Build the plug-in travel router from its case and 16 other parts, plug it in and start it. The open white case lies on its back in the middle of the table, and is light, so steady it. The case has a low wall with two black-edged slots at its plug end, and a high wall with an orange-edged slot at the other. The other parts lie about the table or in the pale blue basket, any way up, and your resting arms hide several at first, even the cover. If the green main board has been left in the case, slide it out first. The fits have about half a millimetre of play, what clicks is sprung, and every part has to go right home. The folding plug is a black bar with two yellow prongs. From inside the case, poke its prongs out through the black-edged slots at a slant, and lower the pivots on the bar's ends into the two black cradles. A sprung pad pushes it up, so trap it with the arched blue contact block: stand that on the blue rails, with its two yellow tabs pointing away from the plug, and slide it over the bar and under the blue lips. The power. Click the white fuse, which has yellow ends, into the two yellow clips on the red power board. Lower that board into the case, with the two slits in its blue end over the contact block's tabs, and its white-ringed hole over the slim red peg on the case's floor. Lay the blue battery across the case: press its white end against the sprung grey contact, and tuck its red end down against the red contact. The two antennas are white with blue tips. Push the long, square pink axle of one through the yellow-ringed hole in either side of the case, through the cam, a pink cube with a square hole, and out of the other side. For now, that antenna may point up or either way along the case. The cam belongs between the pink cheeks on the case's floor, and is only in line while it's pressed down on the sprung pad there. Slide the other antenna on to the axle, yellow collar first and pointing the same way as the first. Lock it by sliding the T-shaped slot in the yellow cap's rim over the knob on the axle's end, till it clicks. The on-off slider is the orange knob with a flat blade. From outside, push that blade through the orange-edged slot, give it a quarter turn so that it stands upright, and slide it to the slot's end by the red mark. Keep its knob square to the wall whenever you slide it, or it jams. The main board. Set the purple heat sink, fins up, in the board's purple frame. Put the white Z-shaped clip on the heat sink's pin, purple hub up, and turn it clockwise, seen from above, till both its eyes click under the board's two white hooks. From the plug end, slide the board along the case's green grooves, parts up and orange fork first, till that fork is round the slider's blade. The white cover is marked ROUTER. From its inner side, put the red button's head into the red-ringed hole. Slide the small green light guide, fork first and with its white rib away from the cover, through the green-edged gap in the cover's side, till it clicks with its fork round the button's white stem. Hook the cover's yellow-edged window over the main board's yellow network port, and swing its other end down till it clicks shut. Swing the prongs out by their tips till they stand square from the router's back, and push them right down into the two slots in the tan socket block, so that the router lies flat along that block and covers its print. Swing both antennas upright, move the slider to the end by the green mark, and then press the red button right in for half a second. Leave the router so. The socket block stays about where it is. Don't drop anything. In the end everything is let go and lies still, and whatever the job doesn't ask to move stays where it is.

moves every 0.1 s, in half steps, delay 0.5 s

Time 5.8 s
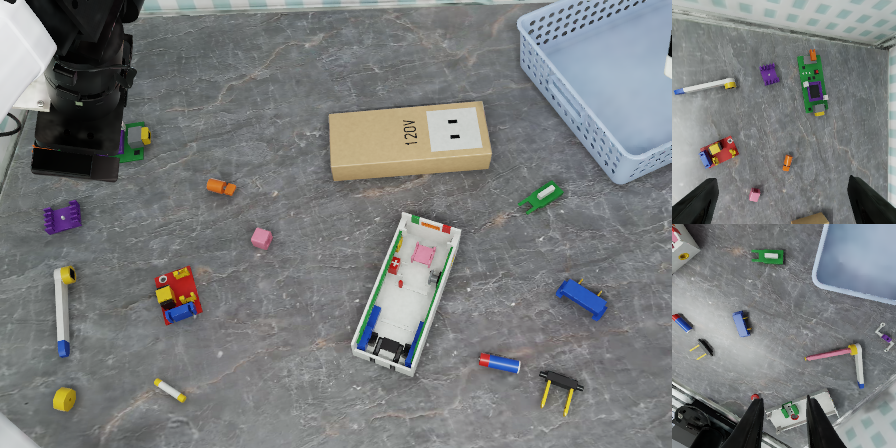C561 R572629326488599511578502562031 L425621342458587524504475597093

R463528478504488492500
R469530478504490492500
R468532472506488492500
R462542460503484490500
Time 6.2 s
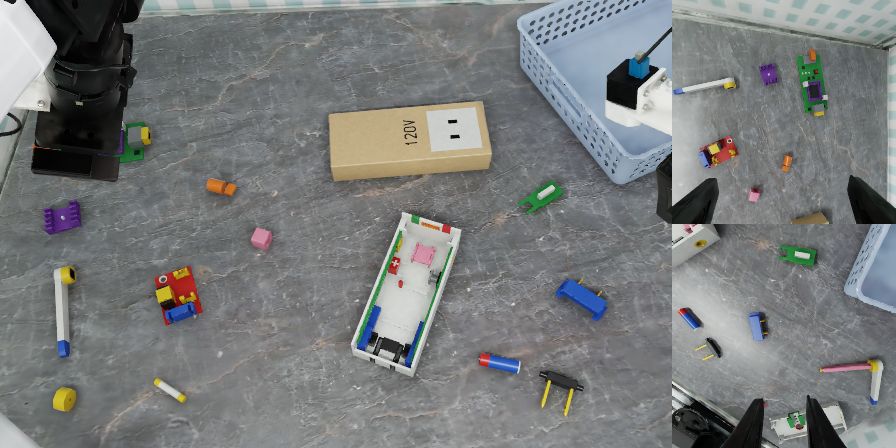C561 R564636322490599508572502570031 L425621342458587525504474597093

R470530470504488492500
R476530471506488492500
R476534467508486492500
R471544451505482490500
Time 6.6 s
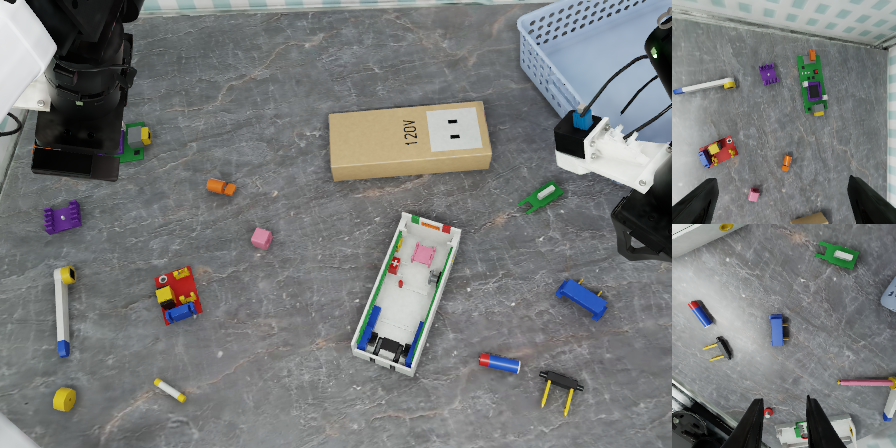C561 R556643316492600505564501577031 L425621342458587525504474597093

R478530465506488492500
R484532467506488492500
R486534467508488492500
R488538459506486492500
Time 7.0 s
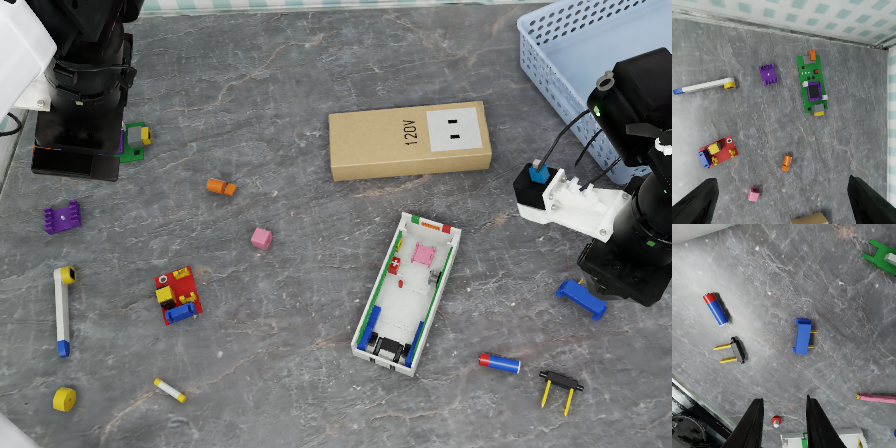C561 R550649309494600503556501583031 L425621342458587525504474597093

R488532465506488494500
R495526480508494496500
R497524490508496496500
R500522494508498496500
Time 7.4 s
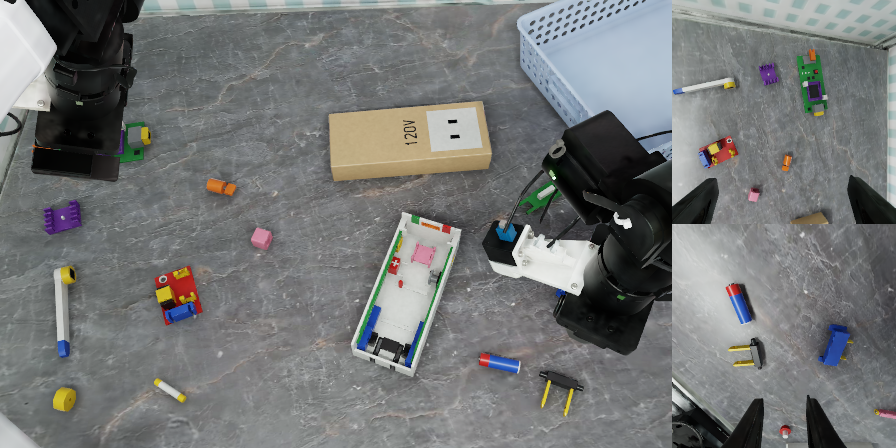C561 R545656301497600502546500589031 L425621342458587525504474597093

R502518496508498496500
R502516496506500496500
R502512498506500496500
R504512502506502496500
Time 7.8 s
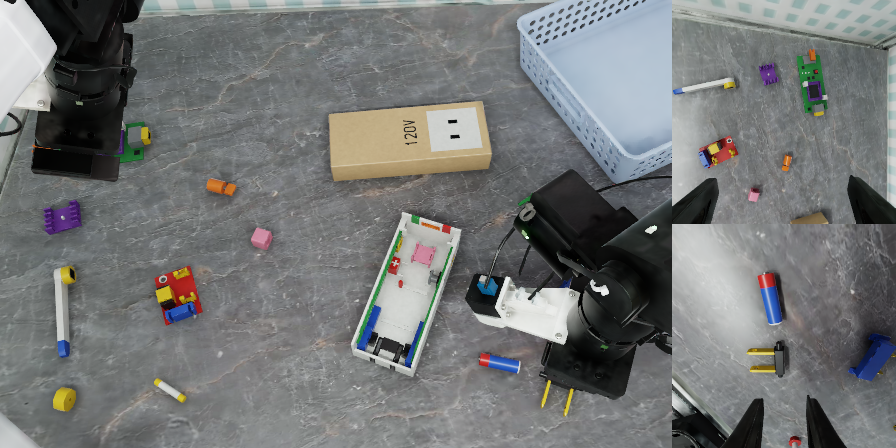C561 R543662293500600501538499592031 L425621342458587525504474597093

R506514504506502496500
R508516504504504496500
R506512504504504496500
R506508504
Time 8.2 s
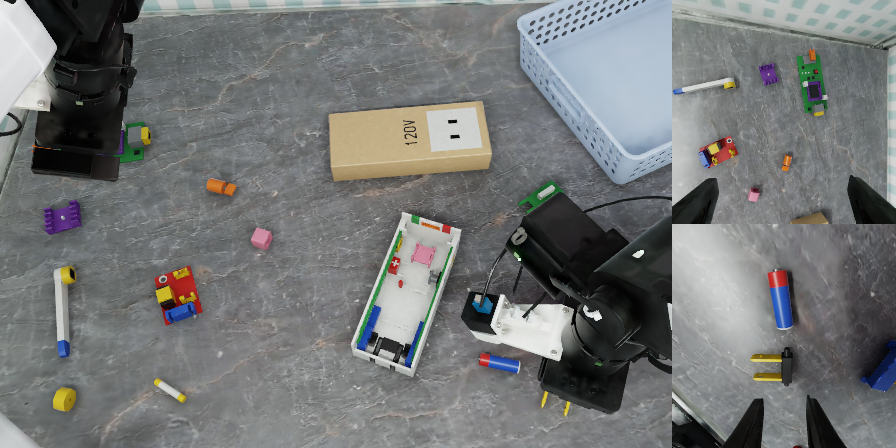C561 R542666292500600502536498593031 L425621342458587525504474597093

R508506504
R508504502
R510504501502502494500
R508504500
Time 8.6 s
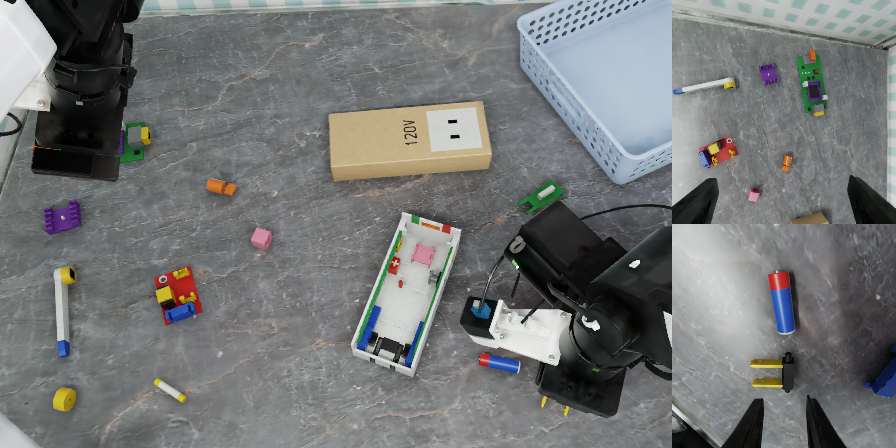C561 R542668292500600503536497593031 L425621342458587525504474597093

R506504500
R504502500
hold
hold
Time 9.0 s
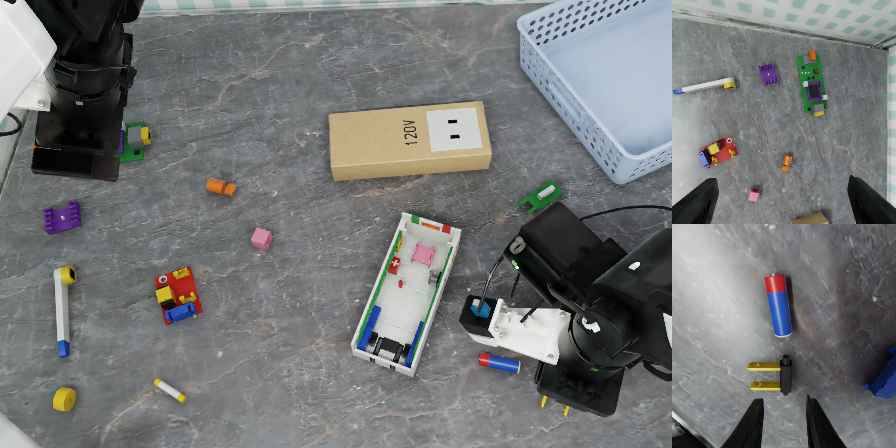C561 R542668292500600504536496593031 L425621342458587525504474597093

hold
R500508498
R500516498
R500526500498500500500
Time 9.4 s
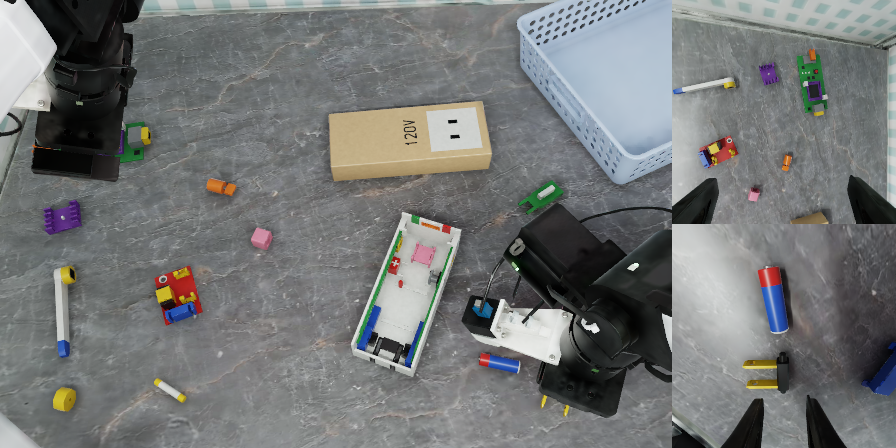C561 R543668292502600505537495593031 L425621342458587525504474597093

R500528502
R498524504498500502500
R498516506
R496514506
R496516506
R498518504
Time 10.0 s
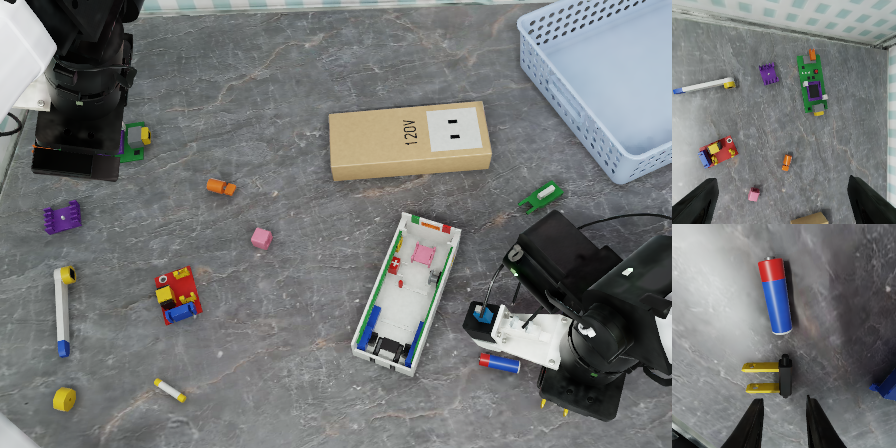C561 R544671291503600503537496593031 L425621342458587525504474597093

R498516504
R498512506
R498508506
R498504504
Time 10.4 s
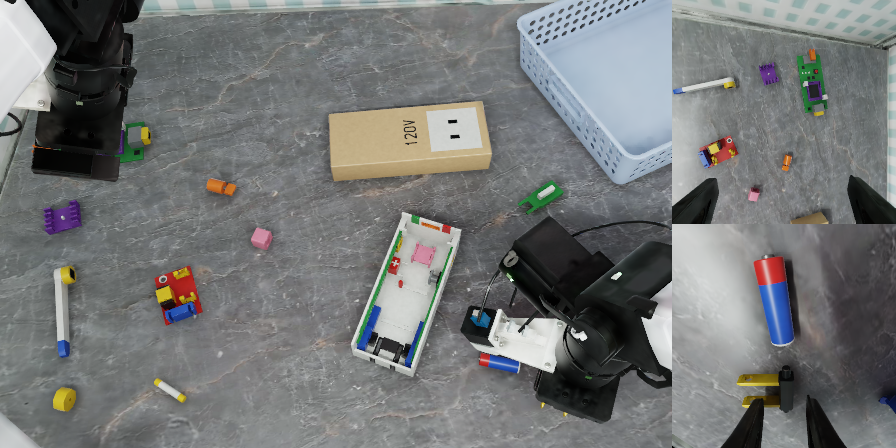C561 R544674292504600503537496593031 L425621342458587525504474597093

hold
hold
hold
R502500502500500500494 L508504502498506500495
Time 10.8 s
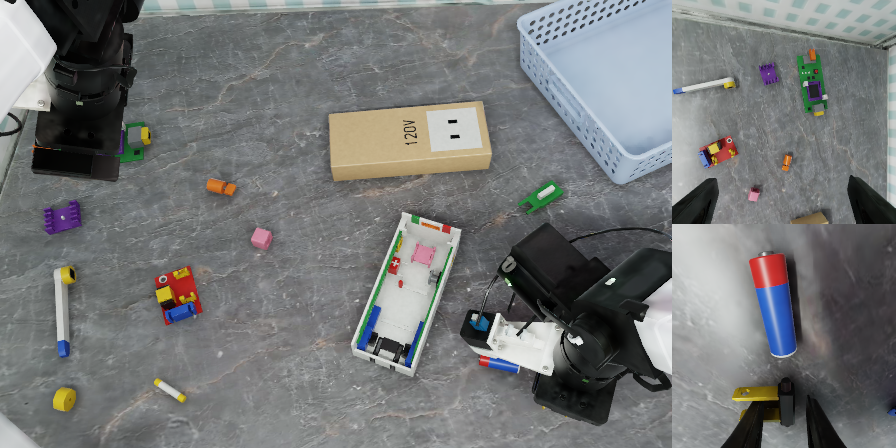C561 R544677292504600503537496593031 L425621342458587525504474597093

R500500502500500500494 L516508503494510500495
R500500500500498500488 L536518508490524499500
R500500500500498500488 L553524511484536499500
R500500500500498500488 L565528513482544499500
R500500500500500500491 L569530514480548497500
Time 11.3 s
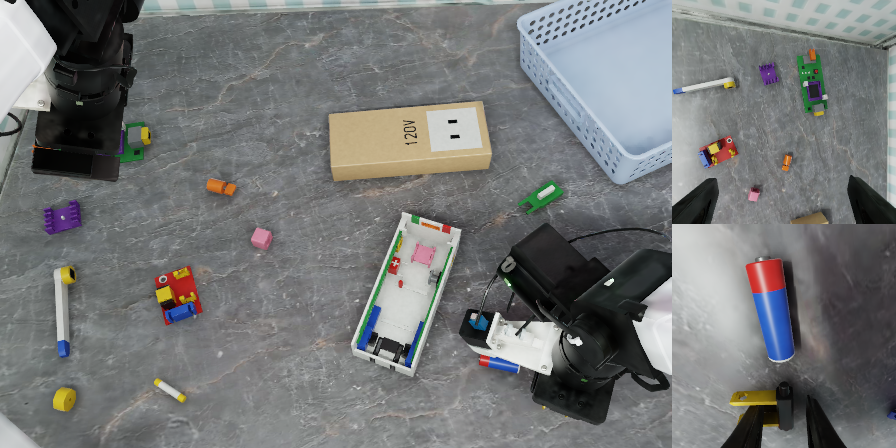C561 R543677292503600503537496593030 L425621342458587525504474597092

R500492500500500500493 L571530512480550497500
R500482500500500500494 L571530510480552497500
R510458499500504500495 L572530506482554497500
R518434499500508500495 L572530504482554497500
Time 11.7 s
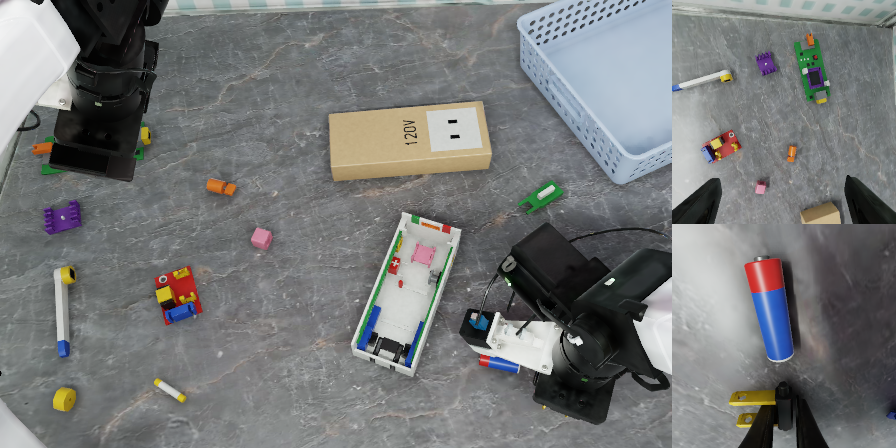C561 R544677292503600503537496593014 L431623343461589525514479597088

R532414500502514502504 L566528504484548497500
R546410494502518502500 L558526503486544499500
R557418483498520500500 L550522503488540499500
R561426471494522498500 L556524499486544497500
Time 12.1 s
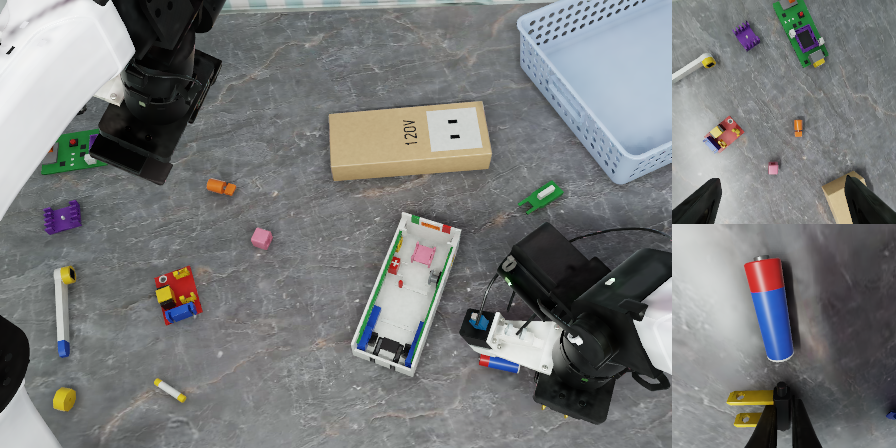C561 R544677292504600503537496593010 L442629345468592524537489592088

R558428467494522498500 L566526498486548497500
R537446472496514498500 L574530494484552497500
R519464479496506498500 L576532490484554497500
R505480488 L573532488486554497500
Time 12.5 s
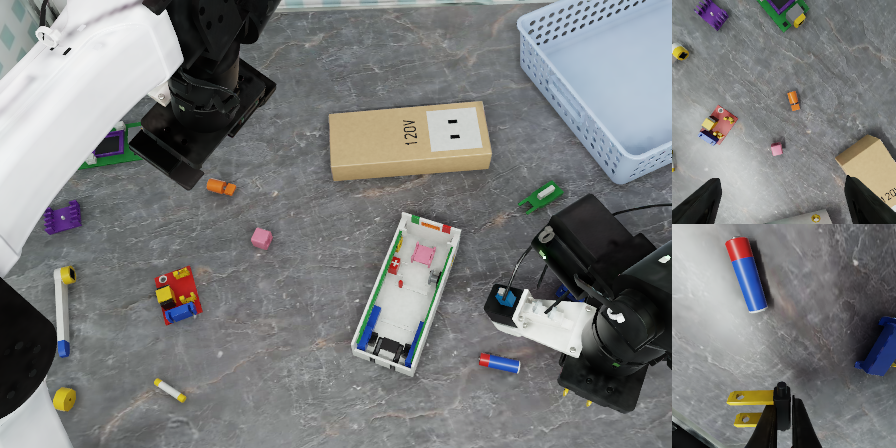C561 R549666293502600505545494589010 L453633345474594522558497582088

R500486494 L571532486486552497500
R498486500 L573532486486554495500
R496486502 L575532484486554495500
R496488502 L573532480486554495500
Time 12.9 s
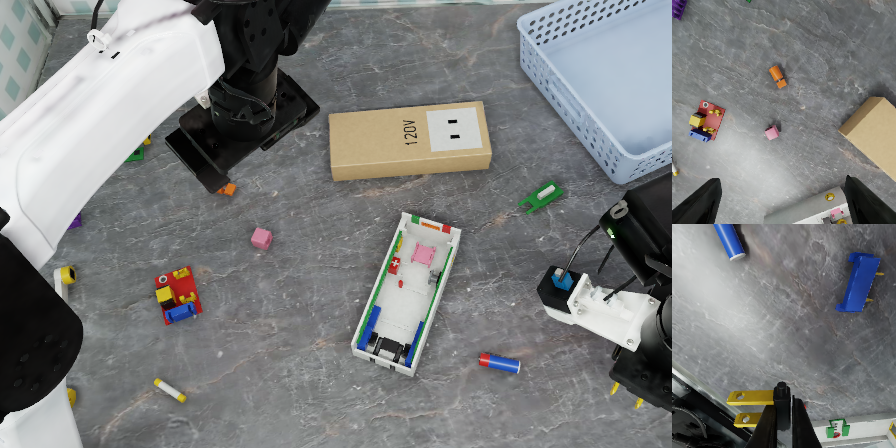C561 R557658290503600503555495584010 L463638344480596520575502566088

R498492500 L573532478486554495500
R498496500 L573532474486554495500
L573532474488556495500
L571534470488556493500
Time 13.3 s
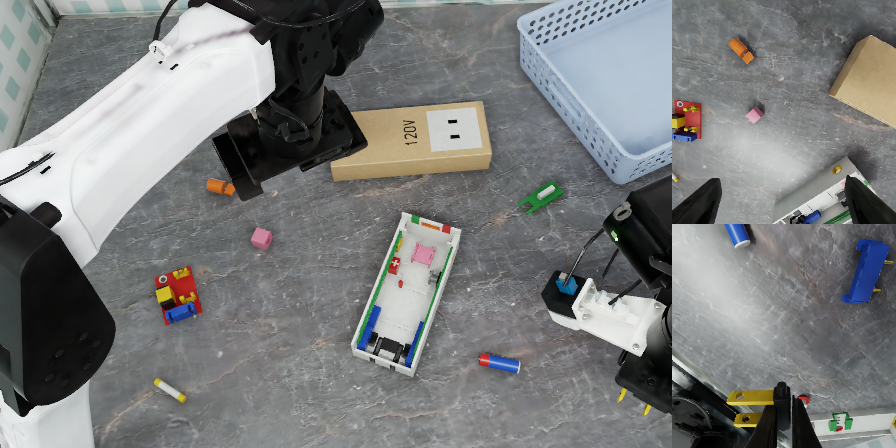C561 R558657288504600501555496584010 L474643341486598516590506544088

L570532468488556493500
L570534466488554493500
L566532466488552493500
L549524477492540492500
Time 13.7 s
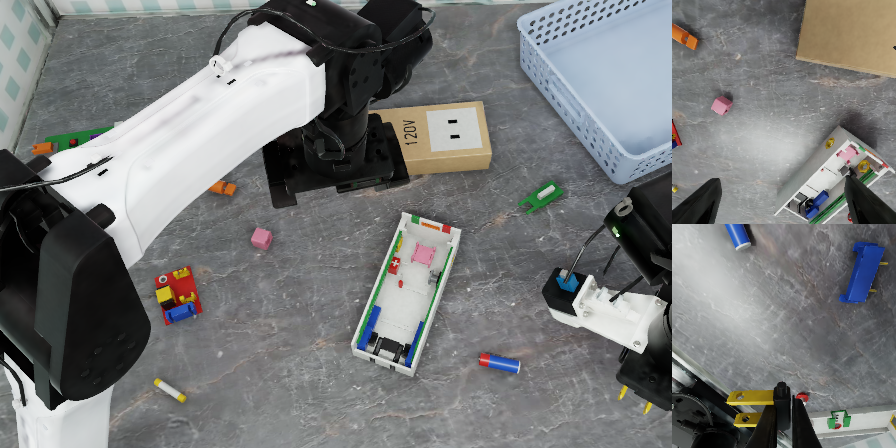C561 R558656289504600501555496584010 L485649336491599512598507519088

L541520480492534492500
L537518482494530494500
L535520482494528494500
L527520487496522496500
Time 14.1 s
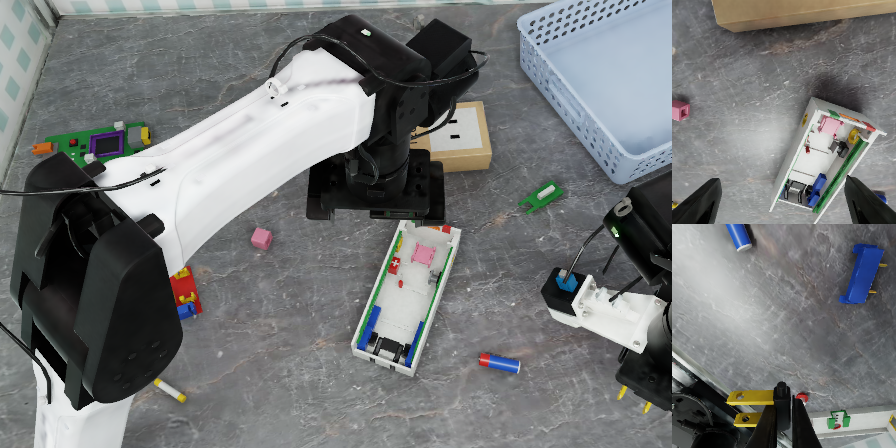C561 R558656289504600502554496584010 L496654331495600506599505491088

L523520489496518496500
L516520495498512496500
L512524495498510496500
L510526495498508496500
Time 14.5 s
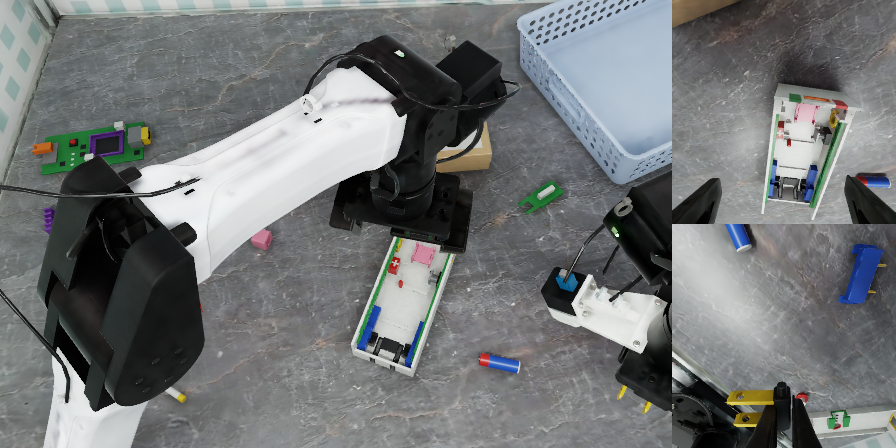C561 R558656289504600502555496584010 L502657327498600503597503474088

L506528492496508498500
L504528492496506500500
L504530494496504500500
L500528492
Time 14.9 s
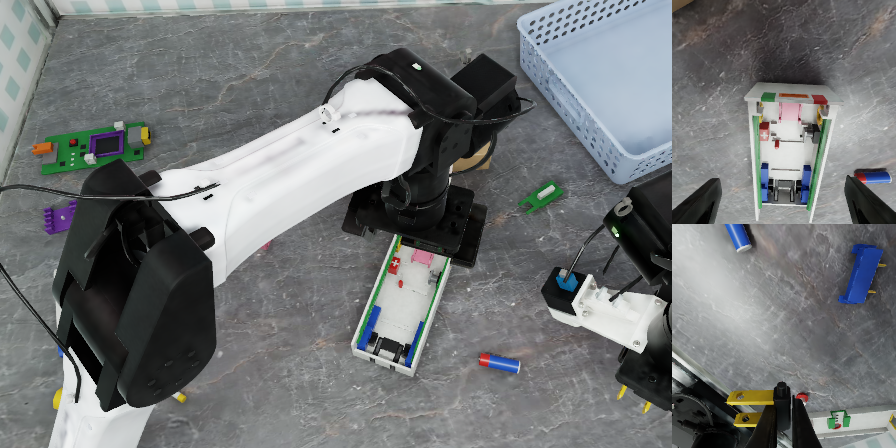C561 R558656289504600502555496584010 L505659325500600502594501467088

L498524492
L498518492
L500516494
L498514494
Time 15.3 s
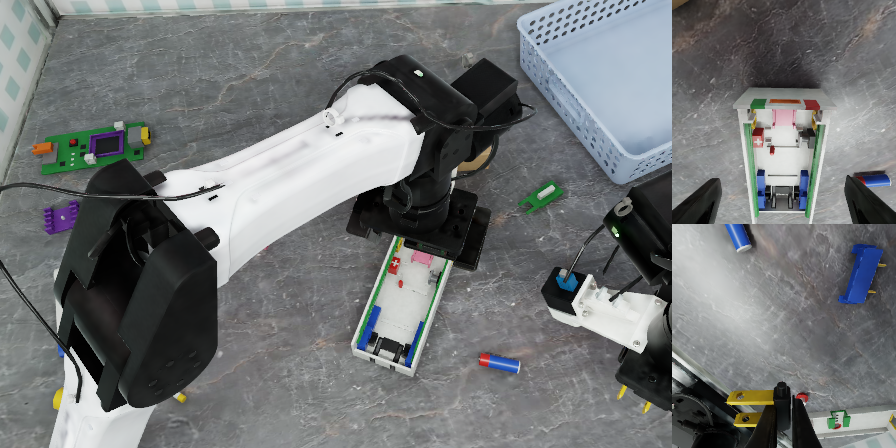C561 R558656289504600502555496584010 L506661325501600502594500465088

L498514494
L498510496
L500504498
hold
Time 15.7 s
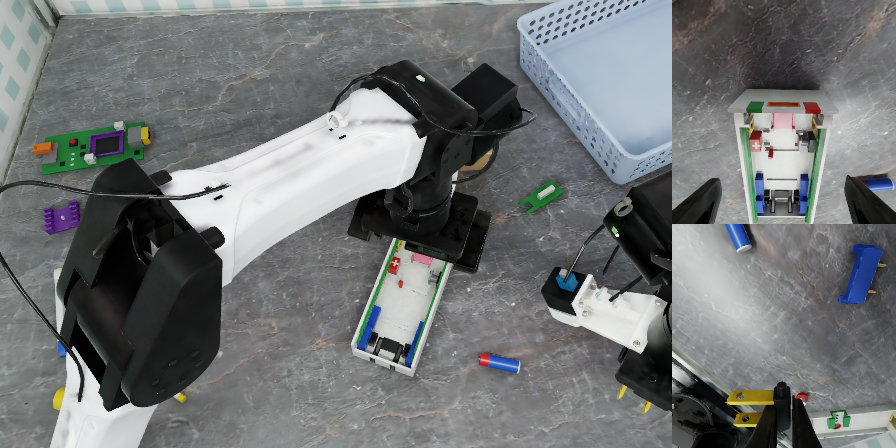C561 R558656289504600502555496584010 L506662325501600502593500465088

hold
hold
L498508502
L496518506
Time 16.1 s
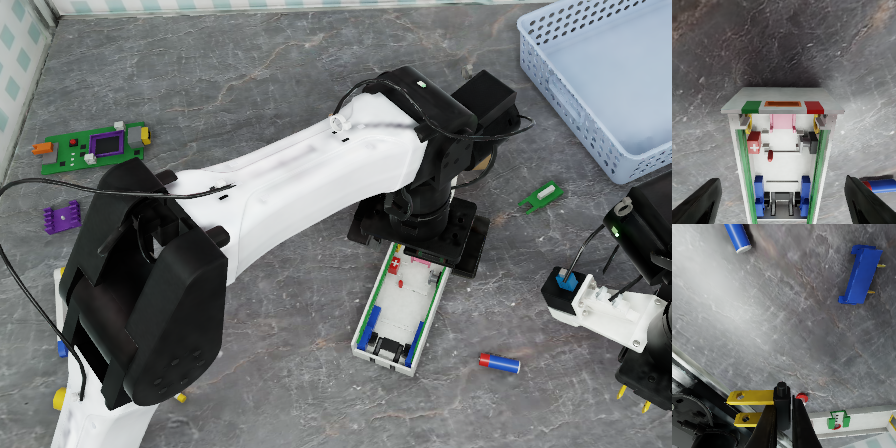C561 R558656289504600502555496584010 L506664324501600500593500464088

L494528506
L496530506
L498528504500498502500
L500522506
L500520506
L498514506
L496514504
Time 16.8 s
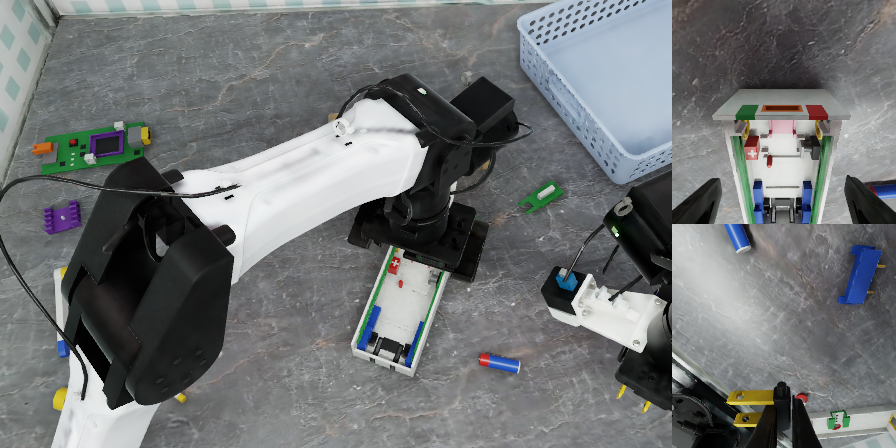C561 R558656289504600502555496584010 L506667324500600500593500463088

L496516504
L496516504
L498510506
L498504506
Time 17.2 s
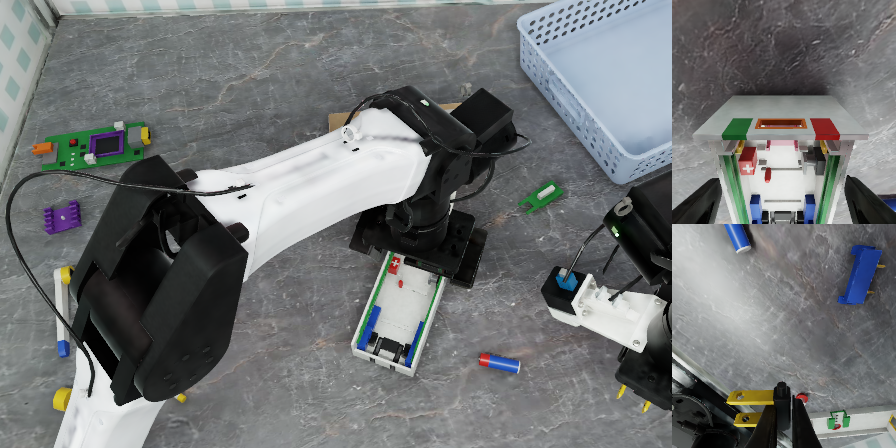C561 R558656289504600502555496584010 L506671324500600499593500463088

L496502504
L496500504
L496500504
L496500502
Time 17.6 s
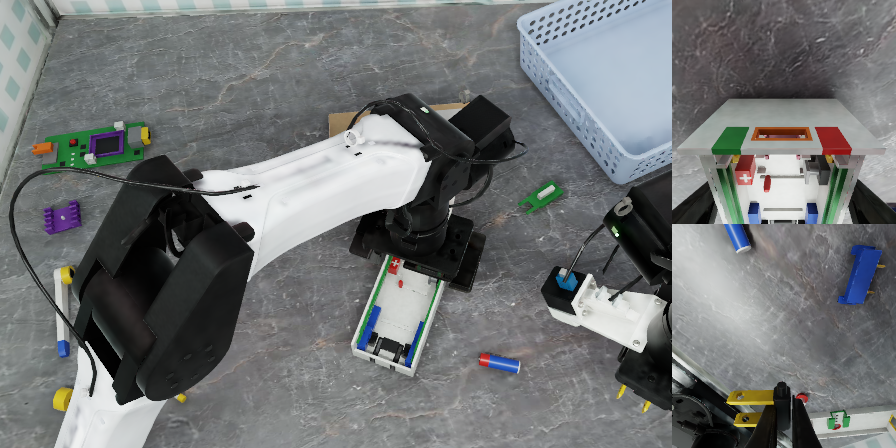C561 R558656289504600502555496584010 L506673324500600499593500463088

hold
hold
hold
L498498504
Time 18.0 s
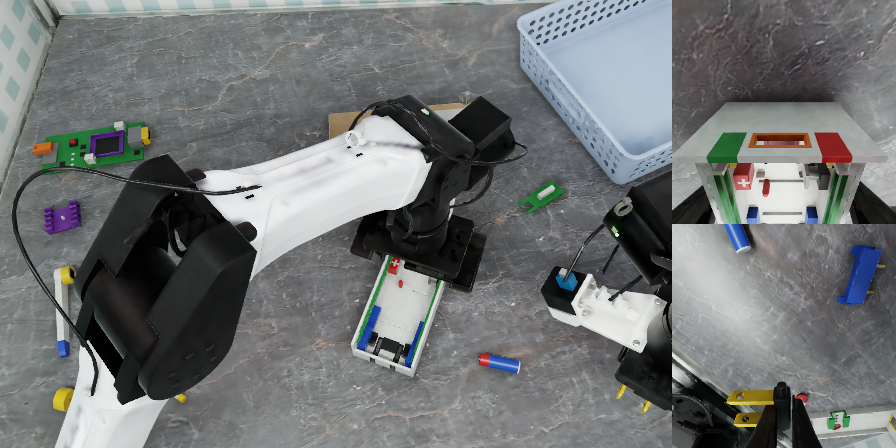C561 R558656289504600502555496584010 L506673324500600499593500463088

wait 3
R500500498500500500490 L500498502500500500491
L500498502500500500491
L500498502500500500482
L500498500500500500482
L500498500500500500482
L500498500500500500482
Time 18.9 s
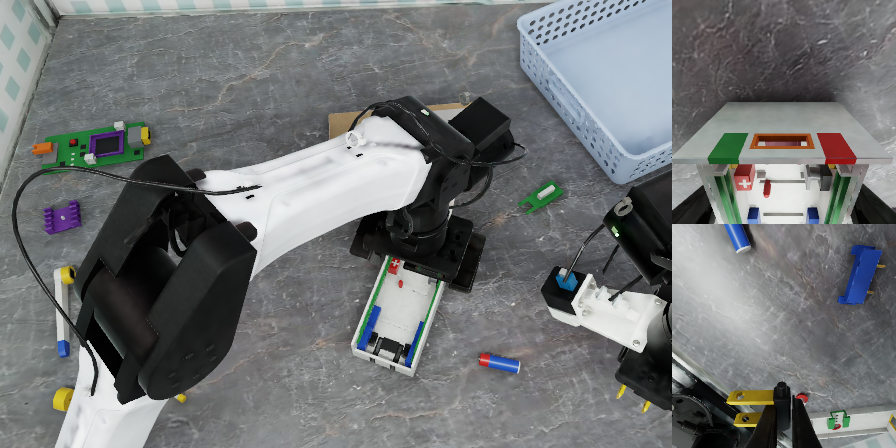C561 R558656289504600502555496584010 L506673324500600500593500463086

L500498500500500500491
L500498500500500500491
L500498500500500500491
hold
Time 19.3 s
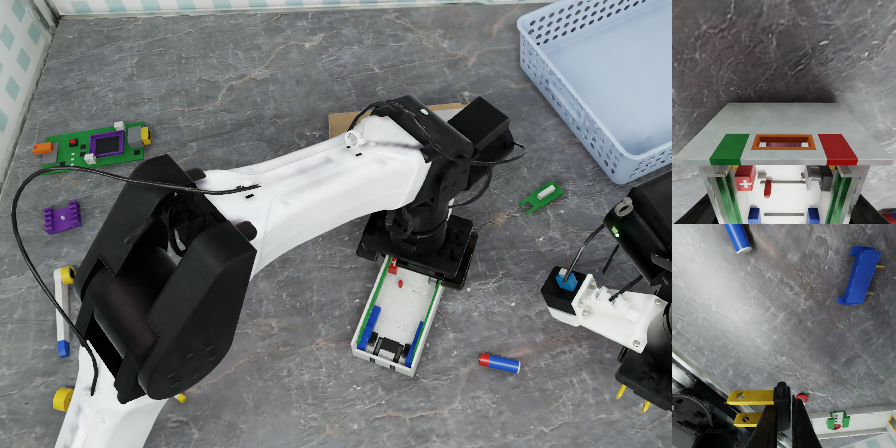C561 R558656289504600502555496584010 L506673324500600500593500463072

L500500500
hold
L500494500
L500486500
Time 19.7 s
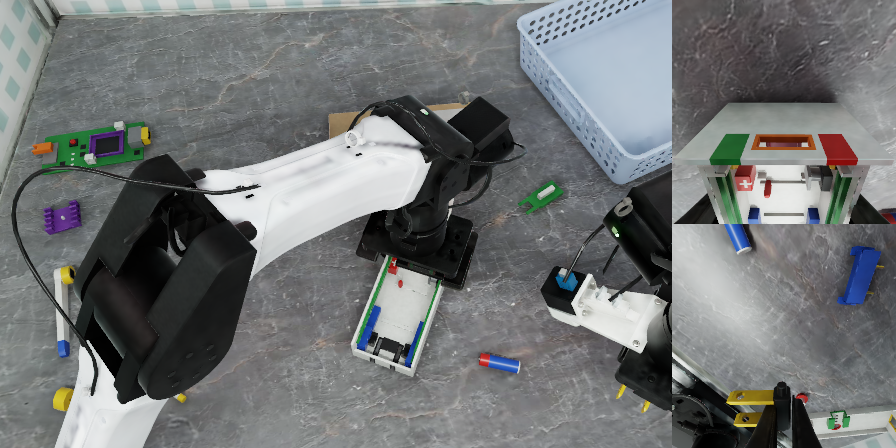C561 R558656289504600502555496584010 L506673324500600500593500463072

L502478494500494500490
L503468486500488498490
L501470476500474498490
L498470468502462496490
L494472462502456496490
L494470458504454494490
L502472472506464492490
L507472484508472492490
